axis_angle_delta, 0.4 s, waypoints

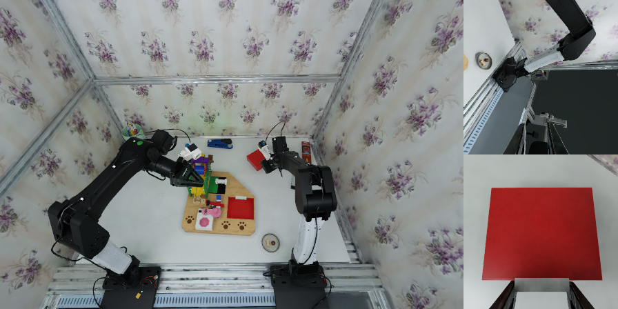R 488 -247 74, 53 16 -83, 49 -86 15, 49. L 219 40 335, -31 -91 -26, -17 -22 96, 22. Camera -127 -60 887, 64 -1 -77, -1 -100 0

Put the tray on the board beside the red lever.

right position: 1.0 0.2 2.7; rotation: 0.12 -0.99 0.00 3.8; gripper: 0.6
left position: -0.3 -0.1 0.1; rotation: -0.27 0.93 -0.23 2.2; gripper: 2.2
